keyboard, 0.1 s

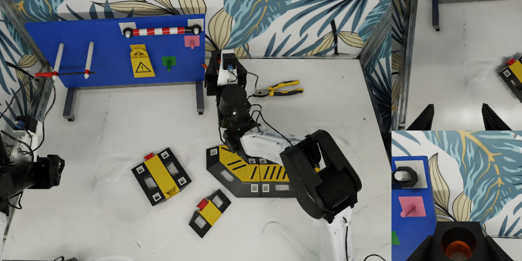R 61 647 564, -5 -5 100, 100 2 5, 62. L -357 643 264, 1 82 57, 100 0 -1, 58. Camera 861, -2 88 48, 100 2 0

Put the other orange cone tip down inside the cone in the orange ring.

R> f1 x11
